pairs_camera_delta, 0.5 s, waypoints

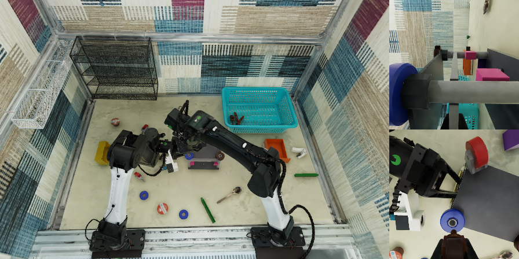R -21 74 926, -8 33 94, 95 -25 17, 19. L -16 94 1033, 99 14 -8, -1 57 82, 6. Camera 982, 1 -57 -82

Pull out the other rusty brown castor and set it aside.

R: position x=+9 y=-25 z=+1 rotation rx=+0.1 ry=+0.1 rz=+0.0 grip=-19 | L: position x=+1 y=+3 z=+6 rotation rx=-1.8 ry=-1.8 rz=-1.4 grip=-6
